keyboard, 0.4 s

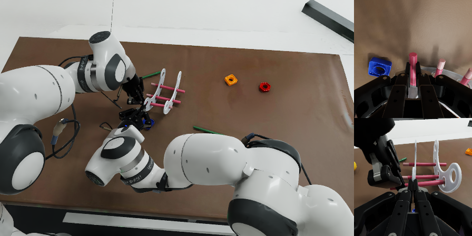R -121 834 506, 31 31 90, 95 -1 -33, 4. L -134 877 563, 27 96 -5, 20 -1 98, 11. Camera 929, 1 87 48, 100 -1 0

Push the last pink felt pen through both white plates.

R> x4 L> d6 s1 x11
